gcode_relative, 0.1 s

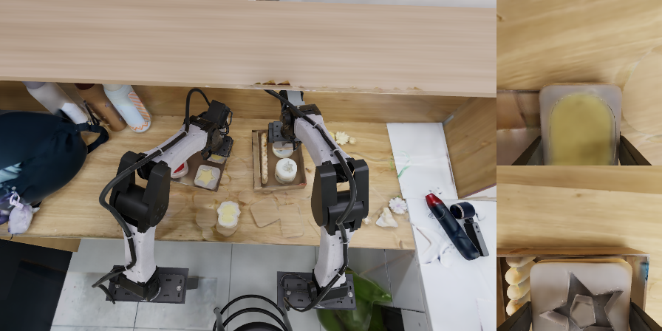R 481 -150 70, 31 3 -95, 6 -100 -1, 79. L 451 78 32, 30 -7 -95, -22 -98 0, 62. Camera 20 -33 852, 41 1 -91, 3 -100 1

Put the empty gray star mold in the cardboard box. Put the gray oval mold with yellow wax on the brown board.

T1 G91 G1 X0.0 Y0.0 Z0.0 A0.0 B0.0 C-0.2 S67.2
T2 G91 G1 X0.7 Y0.3 Z0.2 A0.0 B0.0 C0.0 S49.9
